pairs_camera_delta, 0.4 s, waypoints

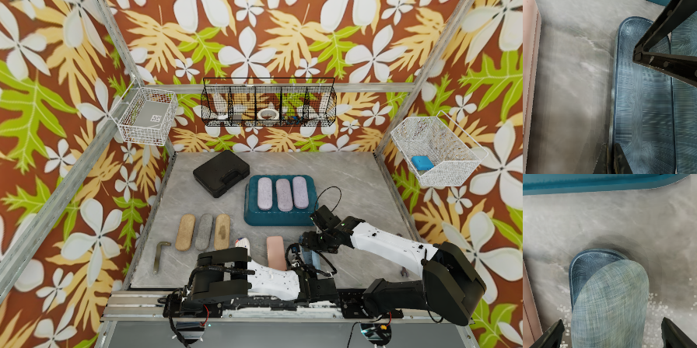R 199 282 829, -24 50 83, 97 15 19, 80. L 150 349 799, 18 -1 98, 96 -22 -18, 5. Camera 864, -1 -64 -77

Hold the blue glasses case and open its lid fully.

R: position x=+30 y=-13 z=-14 rotation rx=+0.4 ry=-0.4 rz=+0.1 grip=-22 | L: position x=-1 y=+1 z=+2 rotation rx=-0.7 ry=-0.3 rz=-0.5 grip=-5
